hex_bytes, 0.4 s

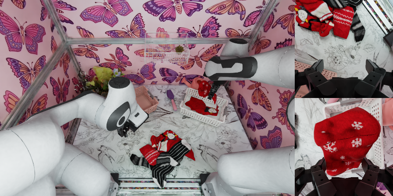R 375 647 572, 1 100 0, 58 0 82, 68. L -75 667 356, 5 100 1, -66 4 -75, 85. Camera 890, 0 77 64, 100 0 0

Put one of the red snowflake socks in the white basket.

800919A558058047F1AB3AA47A49507F580EA76003
